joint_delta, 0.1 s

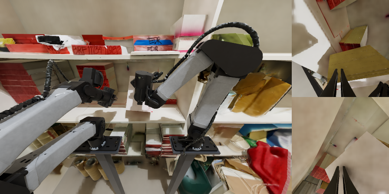R joints 71 85 33 60 68 50, 257 31 245, 100 5 5, 7 -56 -83, 10. L joints -3 20 25 -42 11 -71, 198 186 148, 77 -24 -60, 51 -36 79, 9. Camera -247 0 413, 87 0 -49, 0 -100 0

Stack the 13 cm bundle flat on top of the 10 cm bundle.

R474533506427484506501 L500500500500500500501
